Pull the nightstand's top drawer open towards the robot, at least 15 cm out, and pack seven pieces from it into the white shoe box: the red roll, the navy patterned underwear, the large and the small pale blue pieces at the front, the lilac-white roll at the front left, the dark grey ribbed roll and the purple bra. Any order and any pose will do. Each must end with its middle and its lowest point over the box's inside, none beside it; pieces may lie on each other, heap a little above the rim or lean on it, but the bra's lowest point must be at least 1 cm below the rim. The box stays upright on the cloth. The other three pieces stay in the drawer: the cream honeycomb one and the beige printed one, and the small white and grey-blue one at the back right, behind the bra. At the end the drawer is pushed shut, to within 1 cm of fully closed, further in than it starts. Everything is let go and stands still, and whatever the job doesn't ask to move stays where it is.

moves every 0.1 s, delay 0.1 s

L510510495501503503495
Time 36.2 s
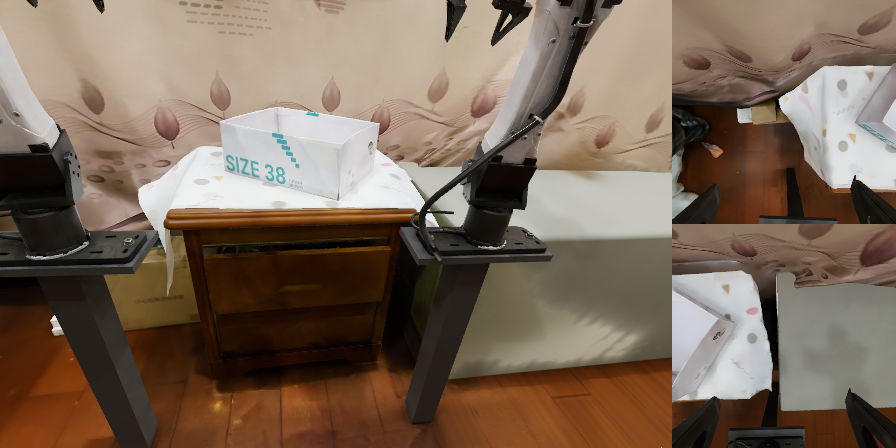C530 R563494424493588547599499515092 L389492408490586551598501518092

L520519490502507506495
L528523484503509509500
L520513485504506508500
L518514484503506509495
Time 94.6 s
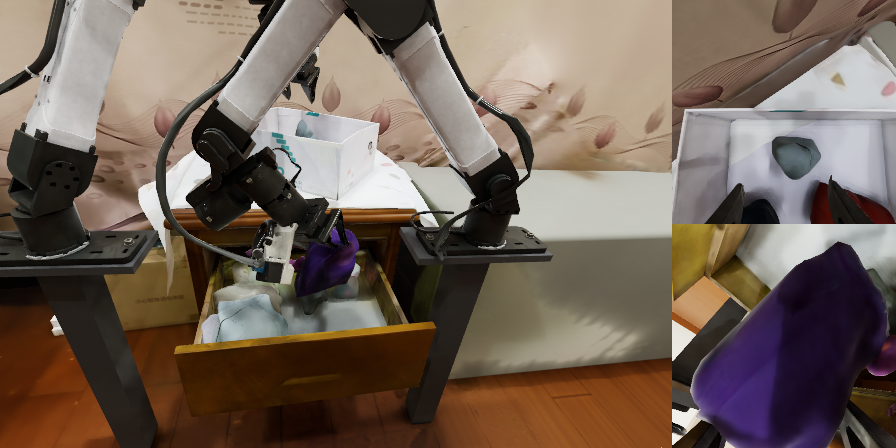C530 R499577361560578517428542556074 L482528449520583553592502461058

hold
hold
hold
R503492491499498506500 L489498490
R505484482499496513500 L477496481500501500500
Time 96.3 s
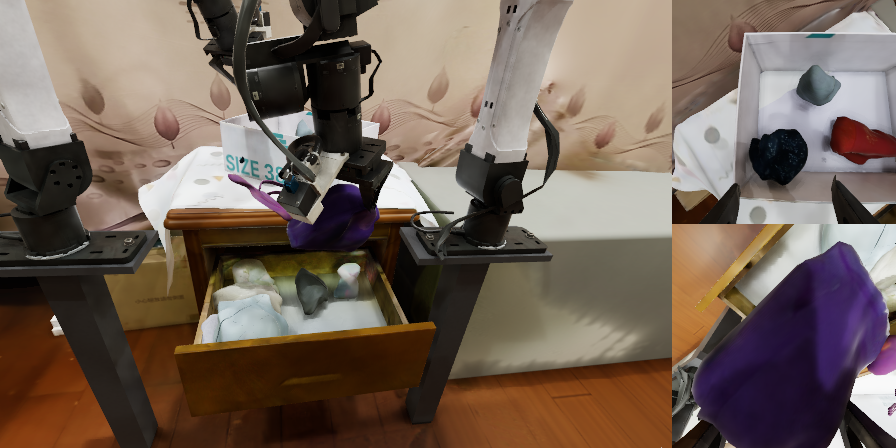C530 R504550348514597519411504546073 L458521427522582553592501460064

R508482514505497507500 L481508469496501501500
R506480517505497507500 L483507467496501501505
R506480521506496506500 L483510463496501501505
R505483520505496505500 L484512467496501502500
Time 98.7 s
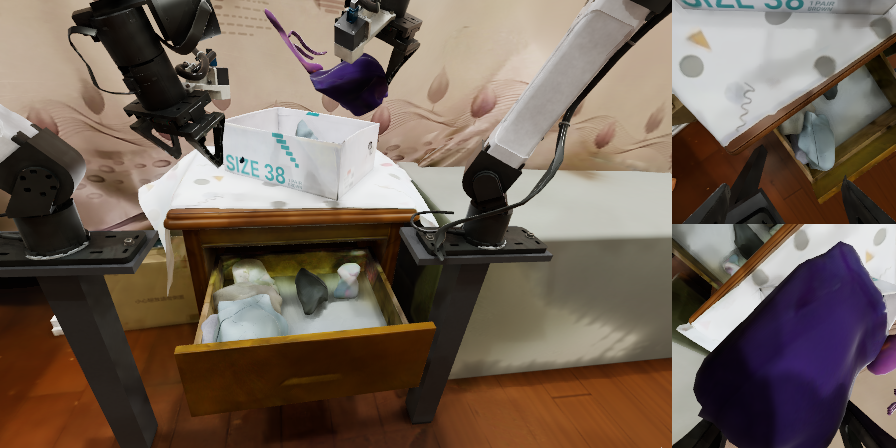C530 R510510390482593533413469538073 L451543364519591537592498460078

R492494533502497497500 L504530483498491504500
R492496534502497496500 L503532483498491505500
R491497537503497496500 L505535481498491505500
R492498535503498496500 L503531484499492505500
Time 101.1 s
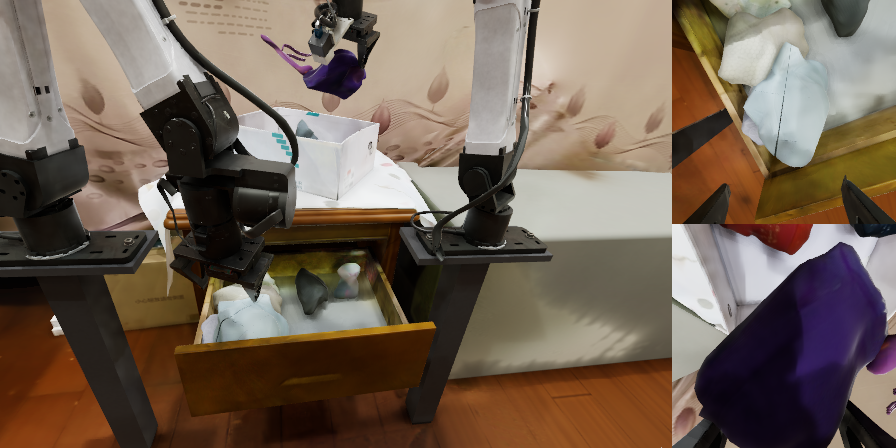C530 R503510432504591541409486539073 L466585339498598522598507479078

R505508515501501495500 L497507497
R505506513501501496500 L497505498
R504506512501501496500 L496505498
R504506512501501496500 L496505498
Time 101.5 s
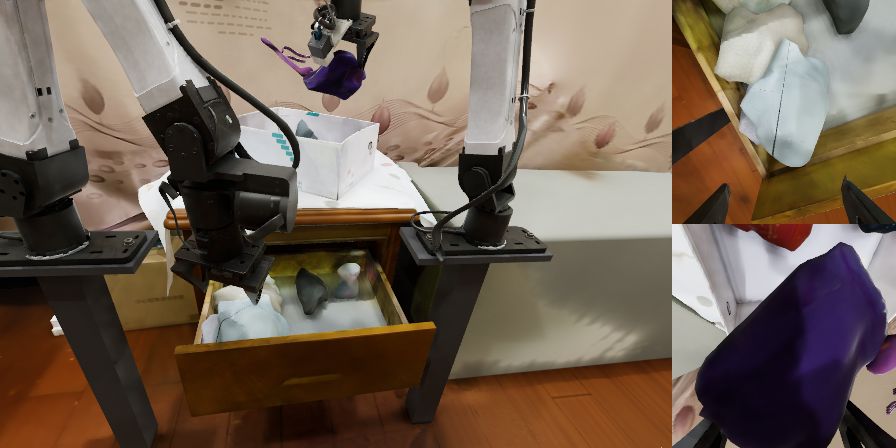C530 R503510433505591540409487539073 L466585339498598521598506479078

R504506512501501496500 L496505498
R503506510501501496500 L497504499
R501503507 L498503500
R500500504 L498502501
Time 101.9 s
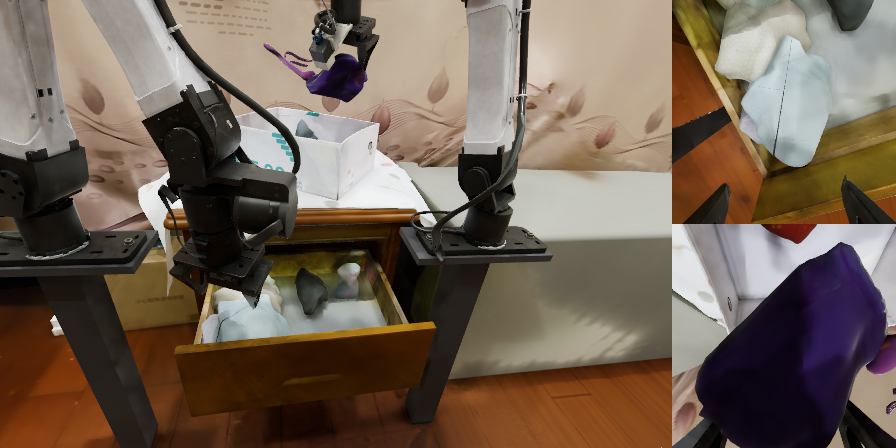C530 R504512435509591540409491540073 L465586338497598522598508480078

R500499503 L499501501
L498500501
L498500501
L498500502
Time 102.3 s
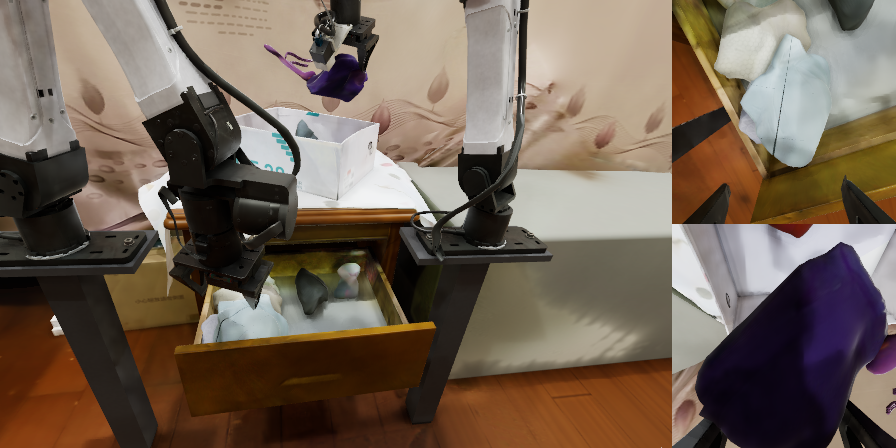C530 R505512436509591541409491540073 L465586338497598522598507480078

L498500502
L498500502
L498500502
L498500501
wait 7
R498515499497501499500 L500508501496500500508
R496530498494502498500 L500517501492500501508
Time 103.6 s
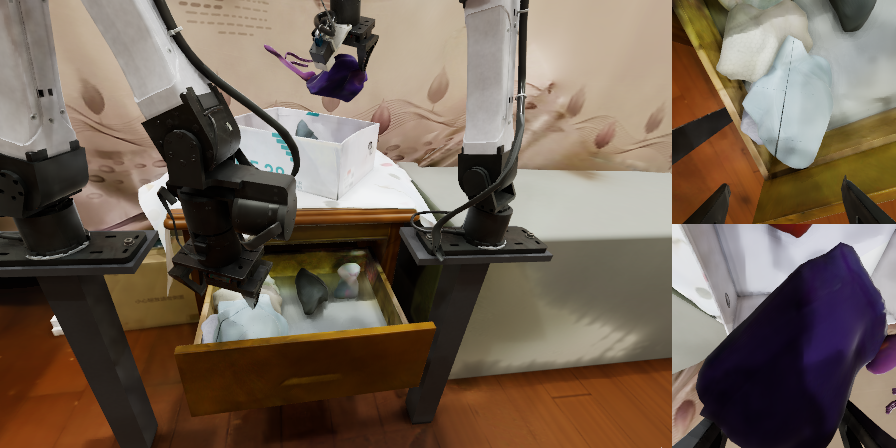C530 R504512436509591542409490540073 L465586338497597522598507480080

R496545495490502496500 L498524500488500502500
R499540492490502496500 L495519498490501504500
R500541491490503496500 L495517496492502503500
R500542492490503497500 L498519496495502501500
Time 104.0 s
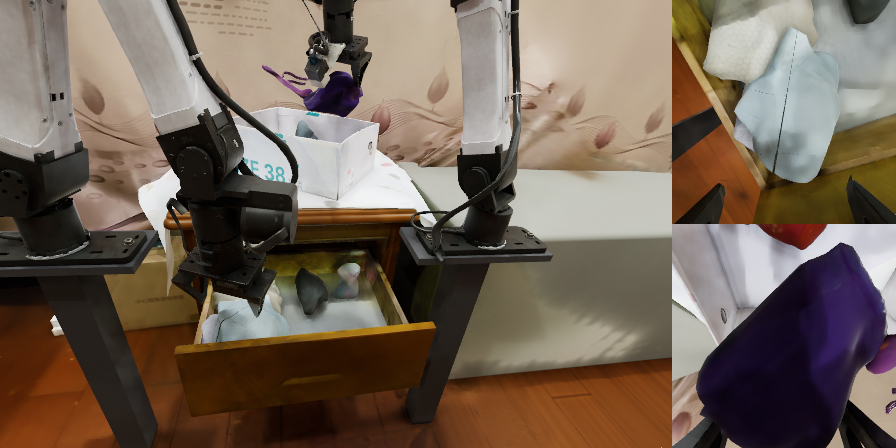C530 R503522437512592536409496541072 L465593339497599515598506480086

R500550491489503495500 L497523498496501502500
R501541490490503496500 L495516499497501503500
R503541491491503496500 L497515499497501502500
R502541492492503496500 L499517500497500500500
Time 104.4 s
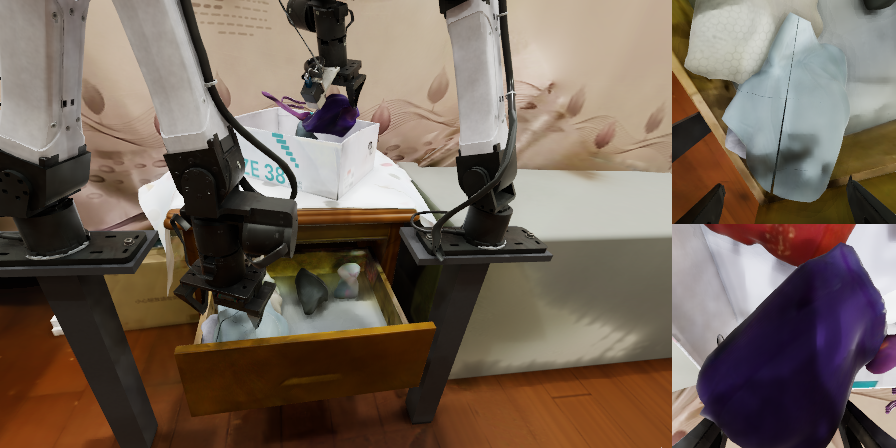C530 R501533437516594530410502543072 L465598339496599515598507479086

R503547491491503495500 L497520500497500501500
R505540490492503496500 L495516500497500502500
R505528490494502497500 L497512499497501502500
R506518490495502498500 L499508499497501501500
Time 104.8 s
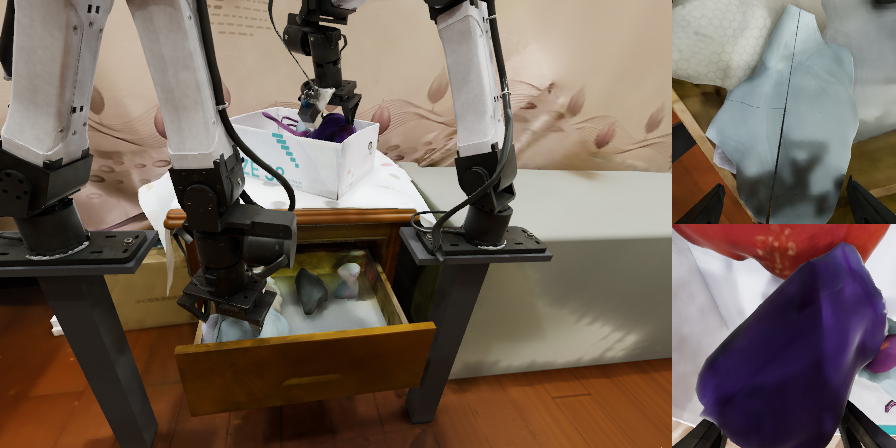C530 R501542438519595526410506544072 L465603340496599514598507479086

R505517489495502498500 L499507498497500501500
R505517489495501498500 L499505498497500501500
R505517489495501498500 L499504498497500501500
R505516488495501498517 L500503498497500501495
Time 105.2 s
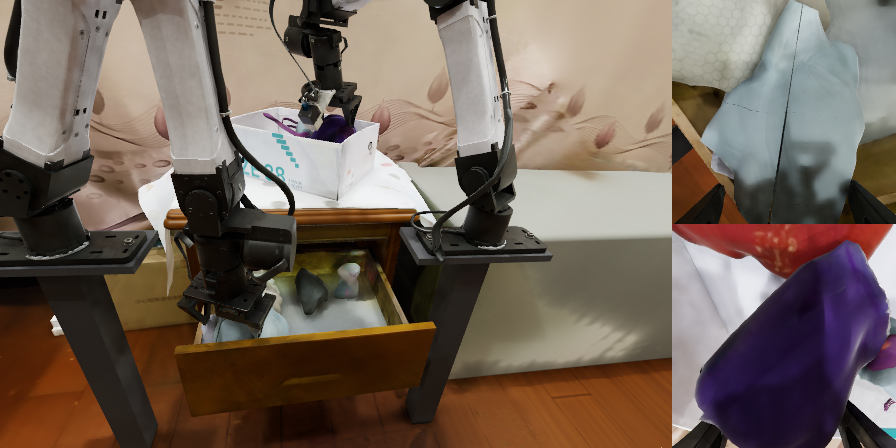C530 R501543438519595527410506544072 L464604340496599514598507479086

R504515488495501498517 L500503498497500501495
R504514488495501498510 L500503498497500501490
R503513488495501499500 L500503498497500501490
R502510490496501499500 L501502498498500500490
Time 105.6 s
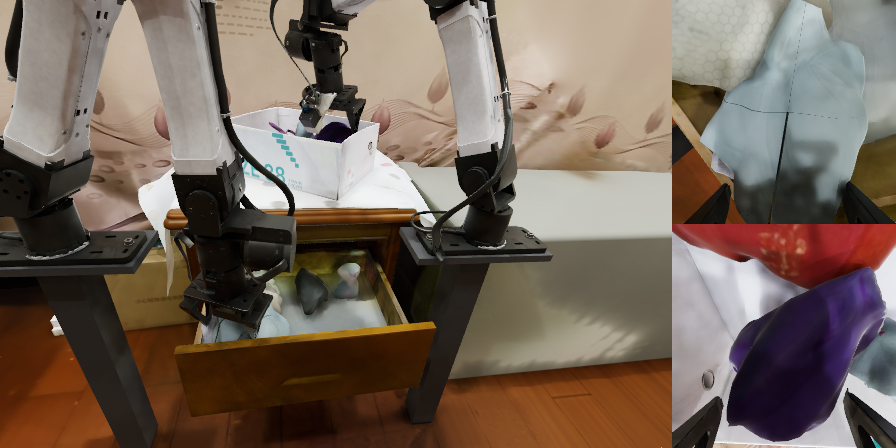C530 R502546437520595524411508544088 L464605340495599513598508479073

R500505494 L502501499498500500490
R500503496 L503500499499500499490
R500502498 L502500499499500499490
L502500500500500499490
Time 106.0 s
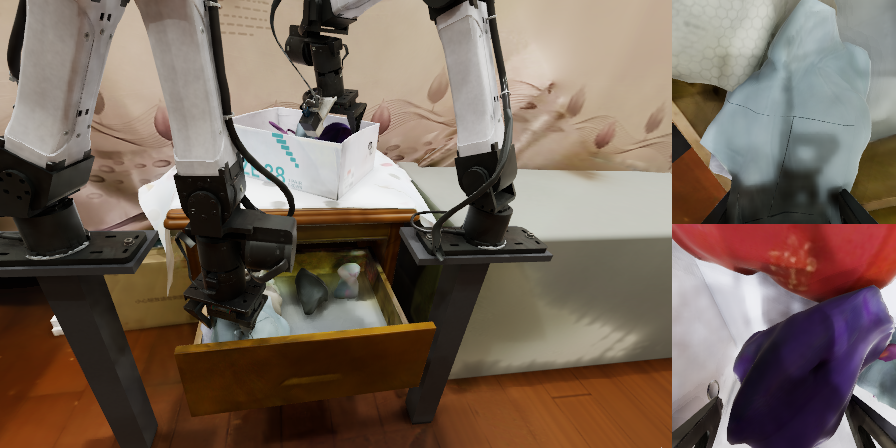C530 R503547436520595522411508545088 L464605339495599512598507479058

L501500500500500500490
L500500500500500500490
L500500500501500500490
L498500501501500501490
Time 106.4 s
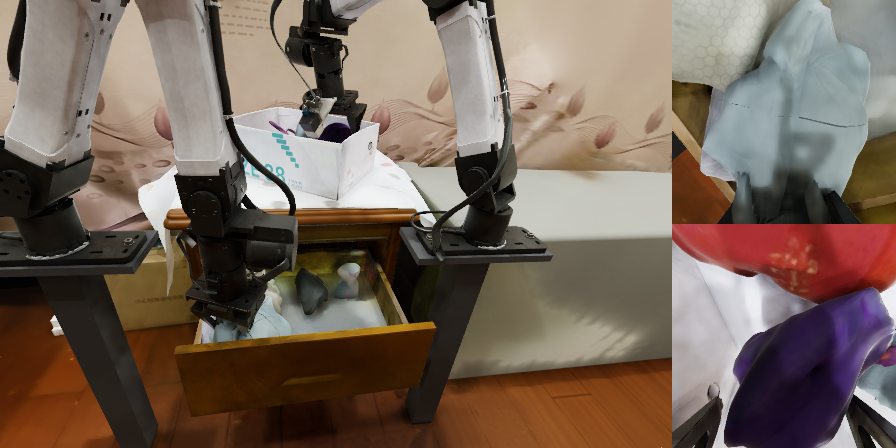C530 R503547436520595522411509546089 L465605339496599511598506479043

L498500501501500501490
L499500501501500500490
L498500501501500500490
L497501501501500501490
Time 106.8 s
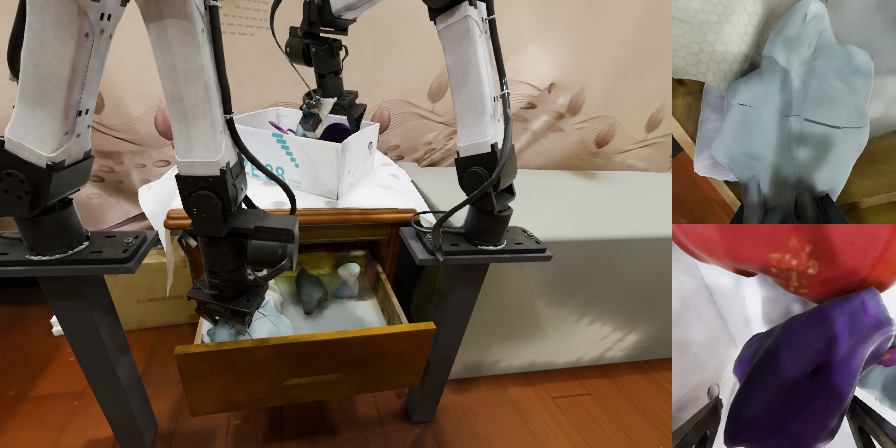C530 R503547436521595522411509546089 L465605339497599511598506479036

L496500501501500501495
L496500501501500501495
R499493499 L506500502501500501495
R499488499 L516499503501500501505
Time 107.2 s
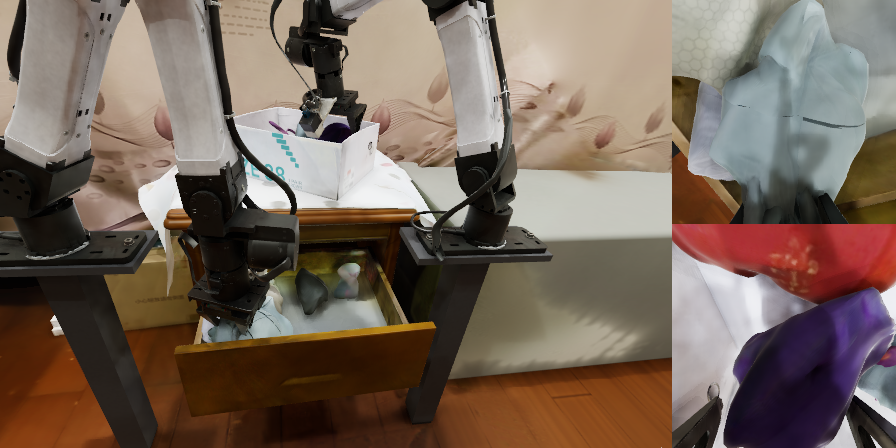C530 R503547435521595522411509545089 L466605339497599511598505479035

R498480499502499501500 L525498503
R495474501504499504500 L532496503
R495468503508499507500 L529484502
R496461504511499509500 L525471501500500497500
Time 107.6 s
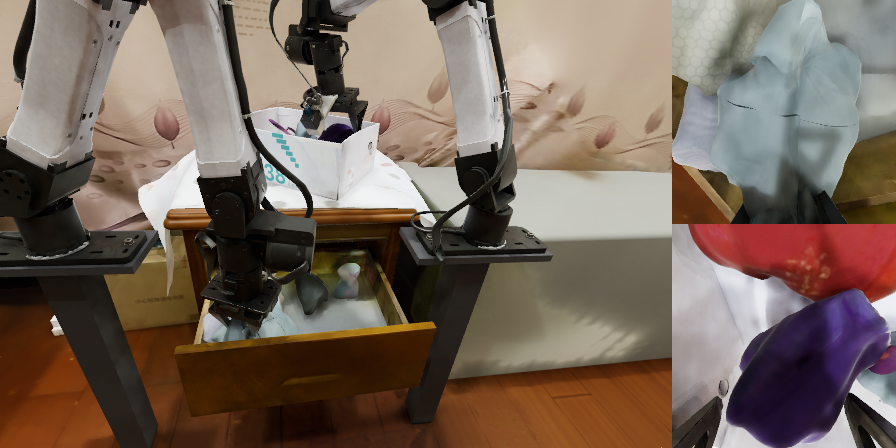C530 R503545434522595520411511545089 L471604339493599512597510479034

R497458503512498510500 L520459501500500496500
R499462502511498509500 L522450500500500493500
R501471500509498506500 L520450499500500492500
R502480499506498504500 L520463499500500492500
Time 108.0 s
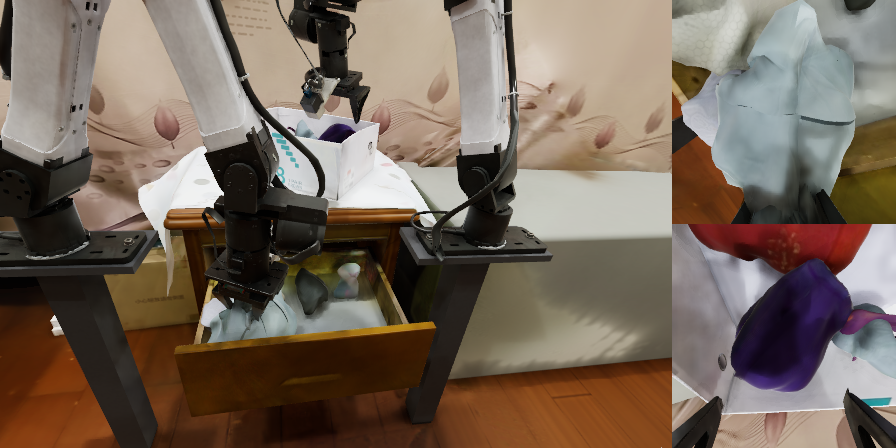C530 R502536435514595529411499545089 L471594339489599512597513479034

R502482499506498503500 L519467499500500493500
R503481500506498503500 L517469499500500494500
R503480500506497503500 L518468499500500493500
R503481500506497503500 L521469499500500491500
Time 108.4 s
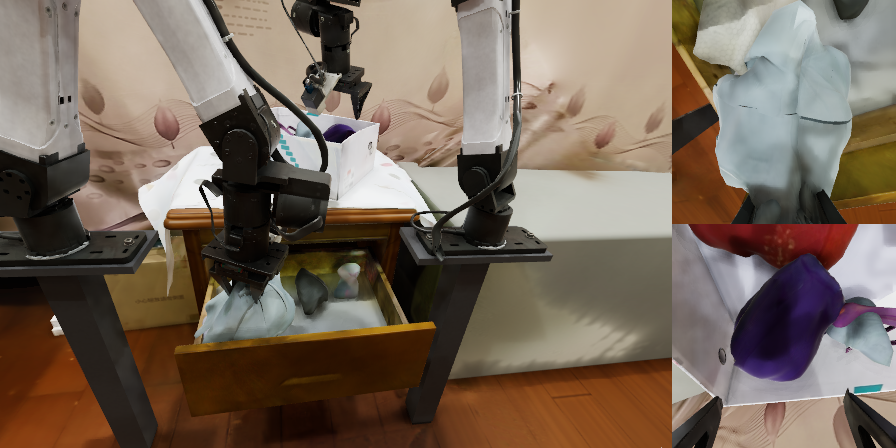C530 R502534435511594532411496545089 L471586339489599512597514479034

R503483500506498503500 L519473499500500492500
R503484500505498502500 L517476499500500493500
R503485500505498502500 L517478499500500493500
R503485500505498502500 L517478499500500493500
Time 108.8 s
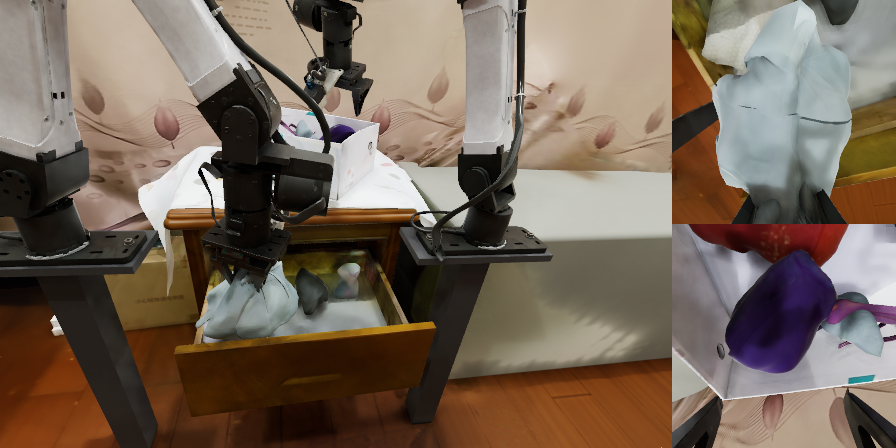C530 R502532435509594534410493544089 L472581339489599512597513479034

R503484500505498502500 L517478499500500492500
R503484500505498502500 L517478499500500492500
R503485500505498501500 L517480499500500493500
R503487500504499501500 L516484499500500493500
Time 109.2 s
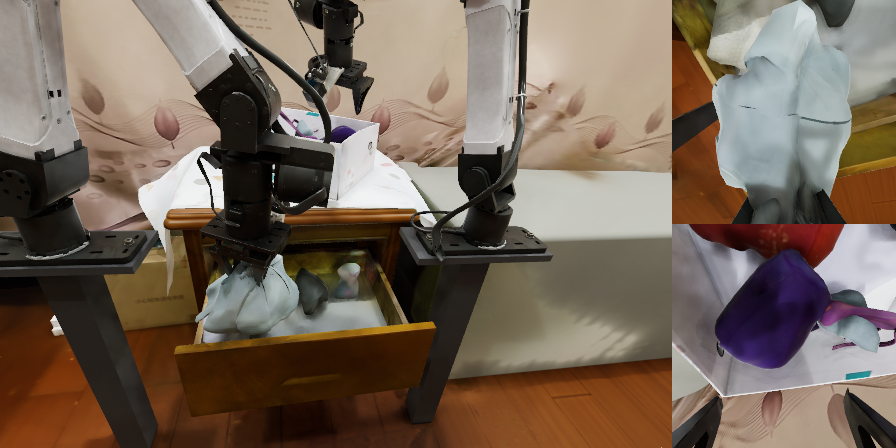C530 R502531435508593535410491543089 L473578339490599512597513479034

R503488500504499501500 L516486499500500493500
R503488500504499501500 L515487499500500493500
R503488500504499501500 L515487499500500493500
R502489500504499501500 L515487499500500493500
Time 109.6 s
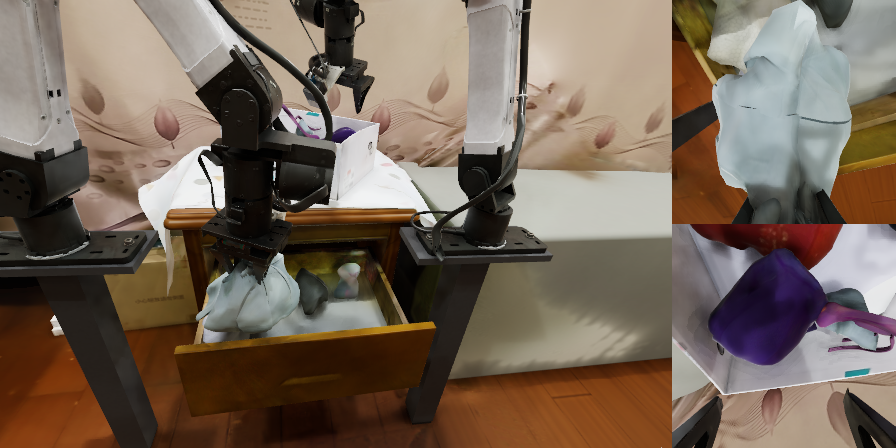C530 R503530435507593536410490543089 L473578339490599512597512479034

R501494500 L513489499500500494500
L508493499500500497500
L503497499
hold
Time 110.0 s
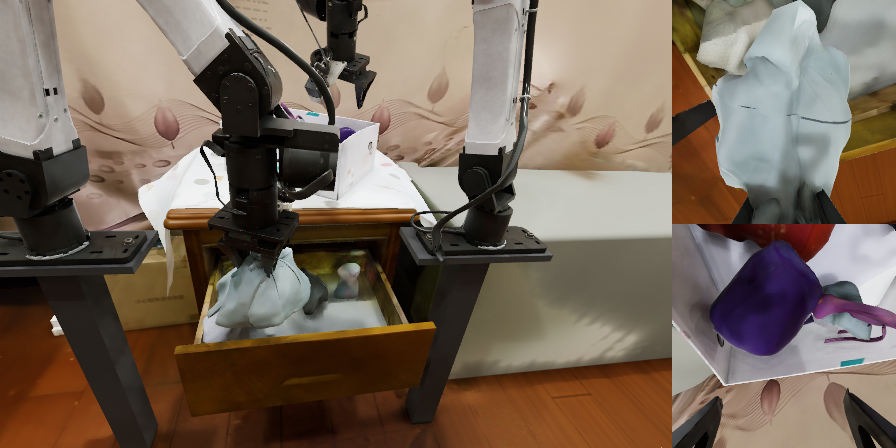C530 R503528435507592539410489542089 L477575339496599511598507479034

hold
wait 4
R503497489499498501500 L498486504502498497500
R506494477499497502500 L496472507504496494500
R507490468500496503500 L496461510506494492500
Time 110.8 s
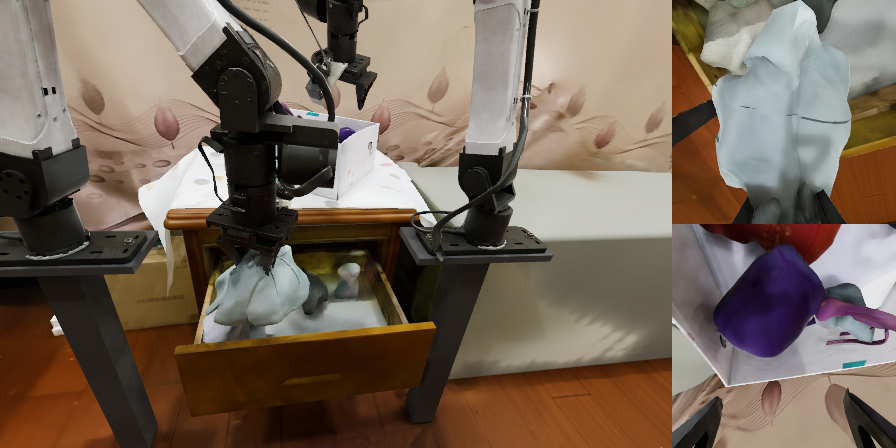C530 R504528433507592539410489542089 L476572339496599512598506480033

R504491475500497504500 L497472509505495494500
R504494474499497504500 L497473511505495494500
R505499471498497503500 L496470513505495495500
R505498465498496503500 L496462516506494493500
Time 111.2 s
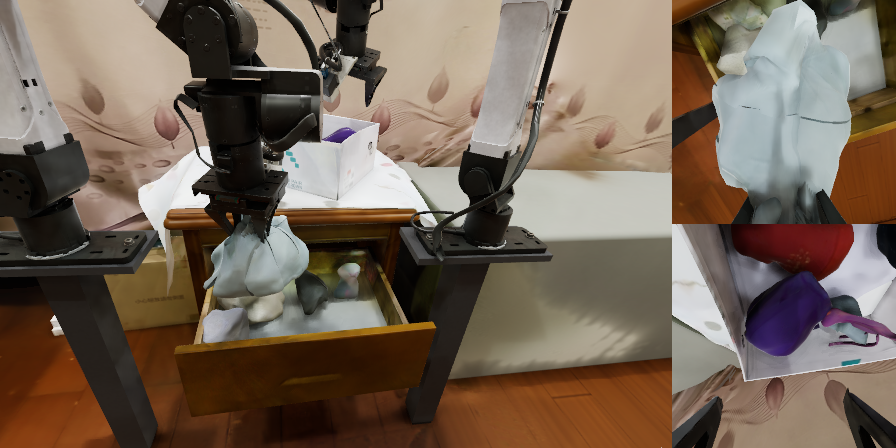C530 R506525424503591541408487536089 L474560341502599517599500484033

R503497474498498503500 L501471513505495493500
R504499474497499503500 L499473517505494494500
R505502470497499502500 L496472520504494495500
R506502463497498502500 L495465523505493494500
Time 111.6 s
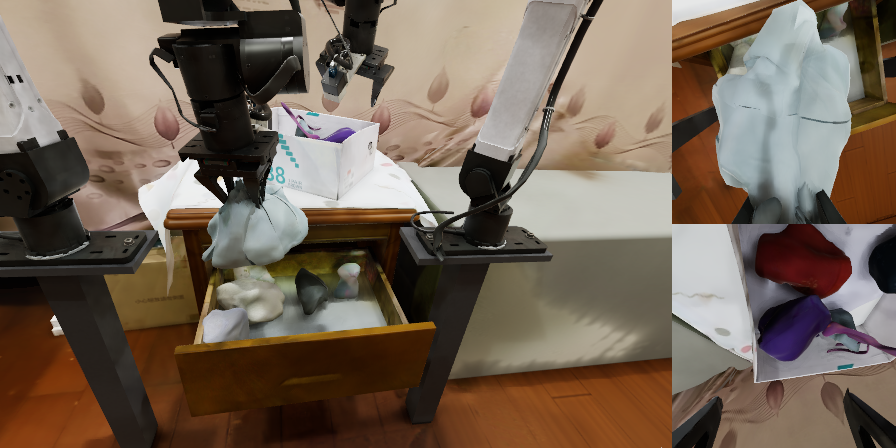C530 R508523415499591541406485531089 L472549345508597521599494488033

R504500473498499503500 L499472518504495494500
R504502474498499502500 L499473519504495495500
R505506470498499501500 L496472522504495496500
R506508464498498501500 L496466526504494494500
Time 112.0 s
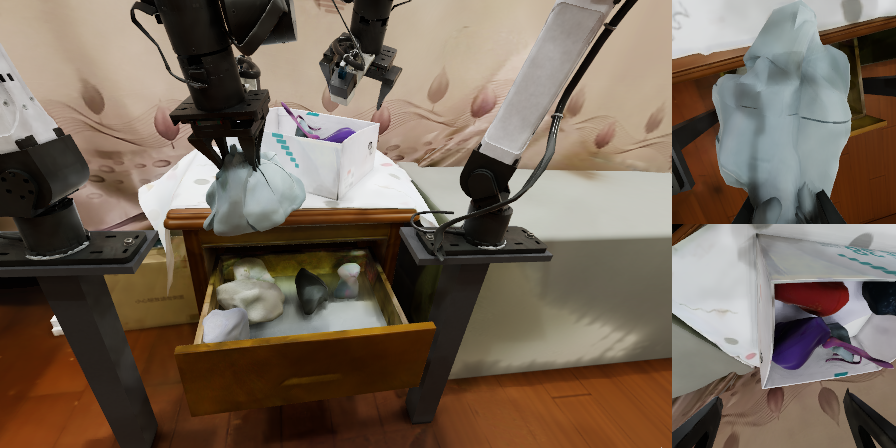C530 R509523405495591541405483525089 L471538350513596525599488494033

R505504475 L499473520504497495500
R505506477499501500500 L498475522504497496505
R504511474499500499500 L496474525503497497500
R505514468499499498500 L495469529504496496500
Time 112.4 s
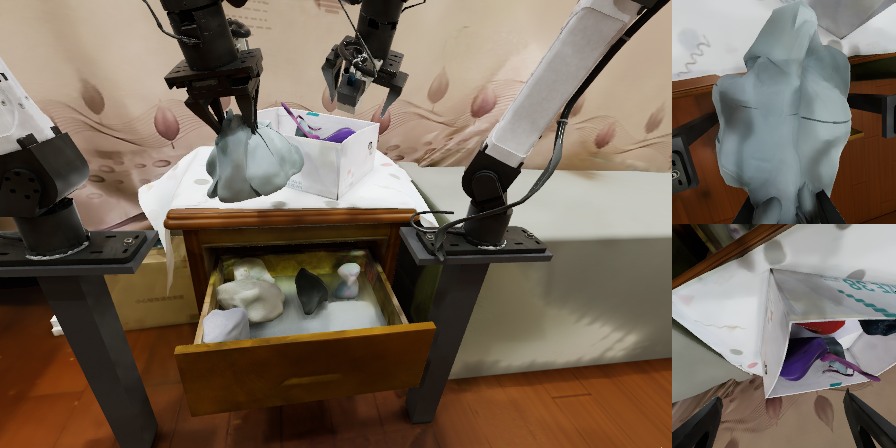C530 R510525393492591540403483519089 L469527358517594529598482502033

R505509478 L498475522503499496500
R503512480500502499500 L498477523503499497500
R502516478501501499500 L497477527502499498500
R501521473501500498500 L497473531502498497500
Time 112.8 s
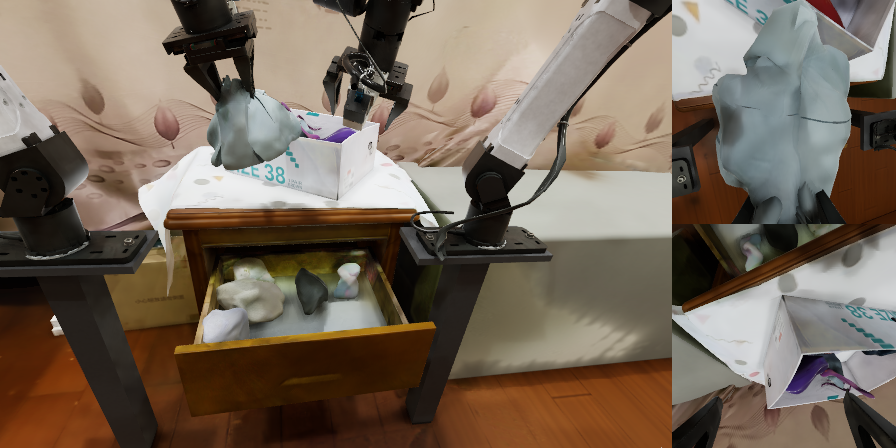C530 R510529385491592539402485514089 L468518365520592533597476506033

R501514482 L500481523
R498516485501502500500 L501484523500501499500
R495521484501501499500 L501485527499500499500
R495527480501499497500 L502482533499499498500
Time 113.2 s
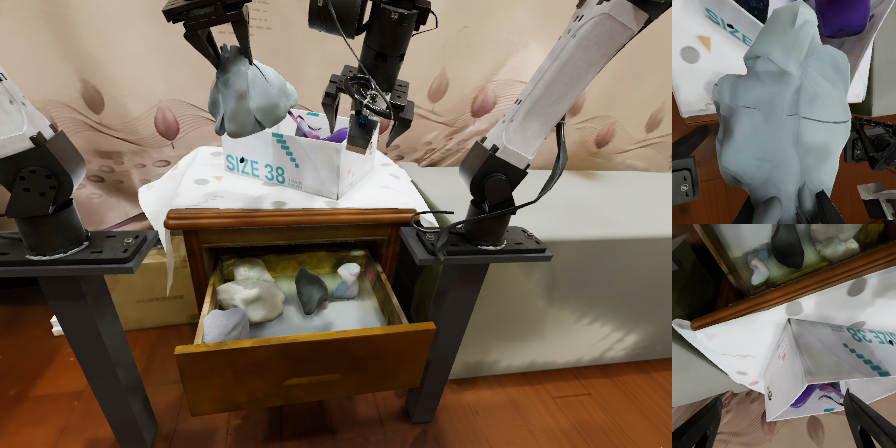C530 R510534378491591540401486509089 L466508374523590537595471510033

R497522486 L503489524
R496524489501501497500 L504491525498501499500
R493527490501499497500 L504491530498501499500
R493533487501498494500 L505488538498500498500
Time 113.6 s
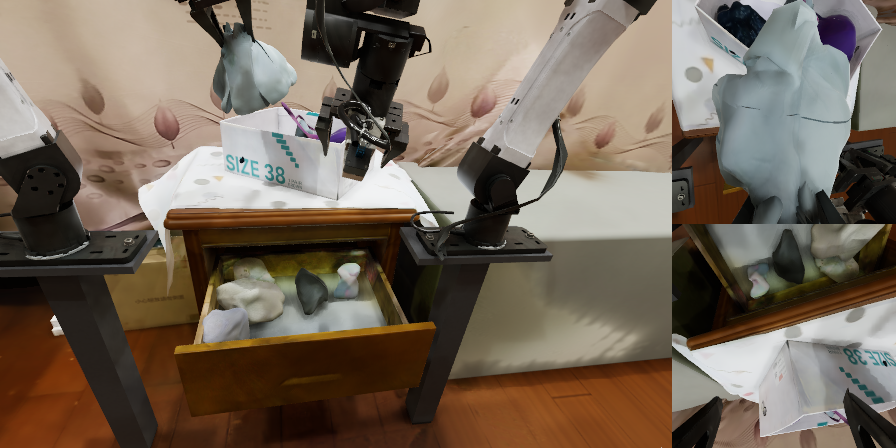C530 R507542372490591540401488504089 L465502384524589539594468514033

R497525491501499495500 L505493528
R495526493502499495500 L507496529498502499500
R492528494502498495500 L508497533497501498500
R492535492502497492500 L508495541498499498500
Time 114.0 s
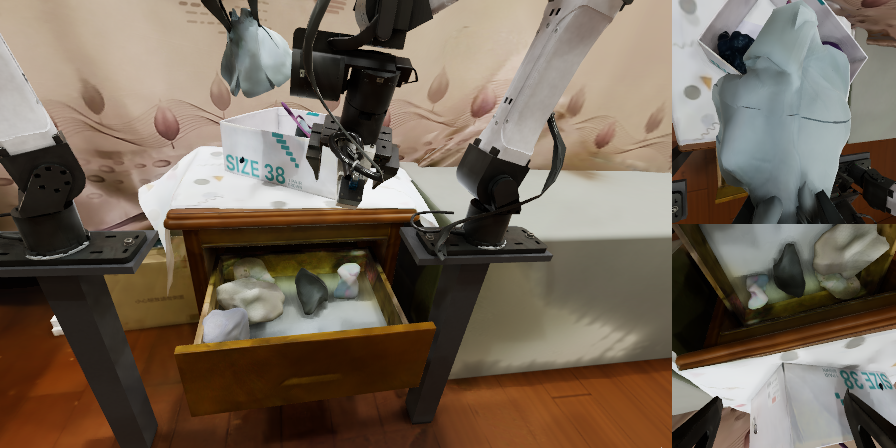C530 R504550368491591541400491499089 L465497395525588541592465518033

R497527495501498493500 L507500531497501498500
R495527496501497493500 L508502531497501498500
R492529497502495493500 L509503536497500498500
R491536496502493491500 L511503544497499498500
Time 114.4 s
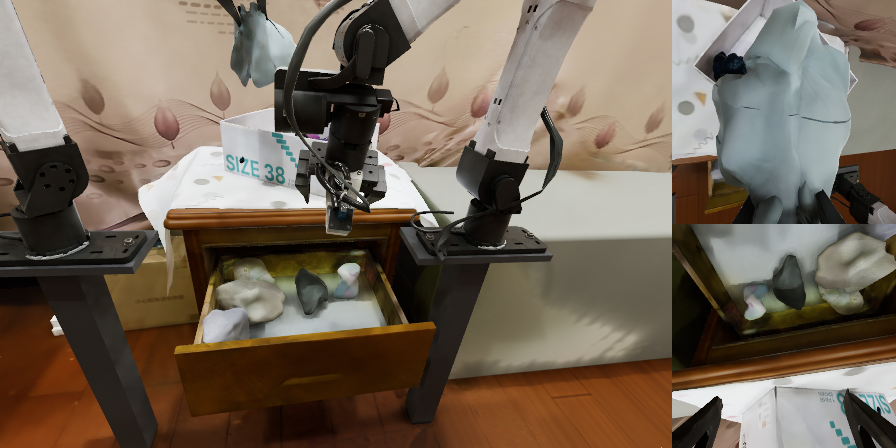C530 R499561366494591541400496494089 L466493408526587542590462522033

R497528498502495491500 L509507533496500499500
R496527499502494490500 L509509533497500499500
R492530499502493491500 L510510536497500498500
R489534499502492490500 L511511542497499498500
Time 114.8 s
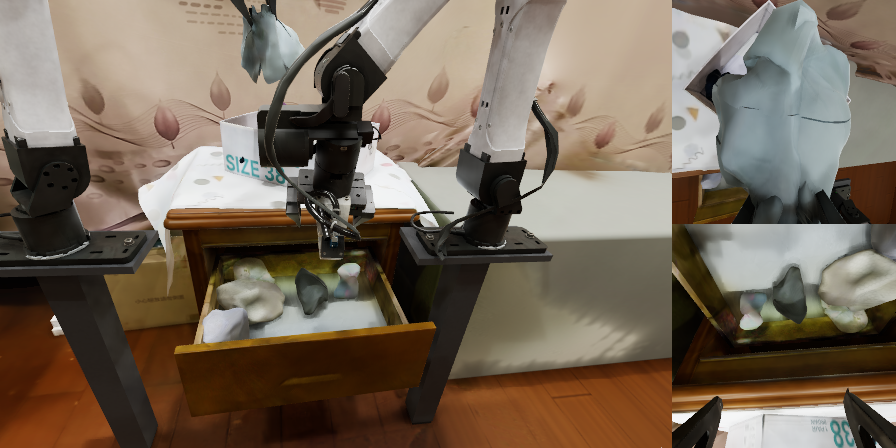C530 R497569365498591542401503489089 L468493417525587542589462526033

R491525499501494492500 L509514534496499499500
R489520500501494493500 L509515529496500499500
R484516499501495495500 L509513525497500498500
R484516500501495495500 L508512525497500498500
